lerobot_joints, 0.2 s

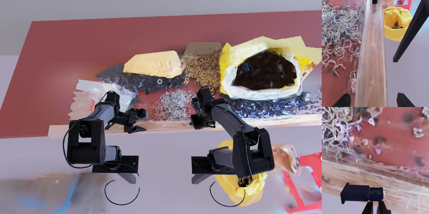R joints 14 71 37 -49 -4 -2, 188 -162 32, 9 11 -99, 30 -95 -8, 8. L joints 1 76 30 -40 52 86, 182 105 54, 5 -78 -62, -100 -6 0, 58. Camera -179 13 939, 46 1 -89, 1 -100 0
{"right_j1.pos": 14.4, "right_j2.pos": 71.3, "right_j3.pos": 37.1, "right_j4.pos": -48.7, "right_j5.pos": -4.4, "right_j6.pos": -2.2, "right_grip.pos": 9, "left_j1.pos": 0.6, "left_j2.pos": 76.1, "left_j3.pos": 30.3, "left_j4.pos": -40.3, "left_j5.pos": 52.5, "left_j6.pos": 86.1, "left_grip.pos": 63}

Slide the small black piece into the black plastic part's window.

{"right_j1.pos": 14.8, "right_j2.pos": 71.7, "right_j3.pos": 37.3, "right_j4.pos": -48.5, "right_j5.pos": -4.2, "right_j6.pos": -2.0, "right_grip.pos": 4, "left_j1.pos": 0.6, "left_j2.pos": 76.1, "left_j3.pos": 30.3, "left_j4.pos": -40.3, "left_j5.pos": 52.5, "left_j6.pos": 86.1, "left_grip.pos": 63}
